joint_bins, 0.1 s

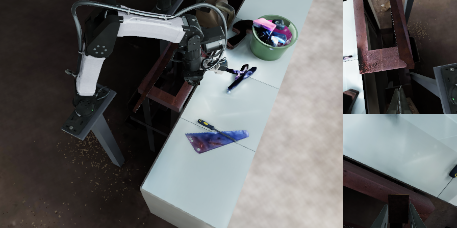R joints 41 114 92 -61 4 13, 316 -54 90, 14 3 -99, 46 -89 4, 27. L joints 0 83 67 -85 34 103, 201 217 167, -15 -55 -82, -98 18 6, 0. Camera 479 -577 876, -20 41 -89, 89 45 1

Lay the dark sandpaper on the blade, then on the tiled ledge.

125 138 137 127 131 143 47 128 128 127 128 128 128 0
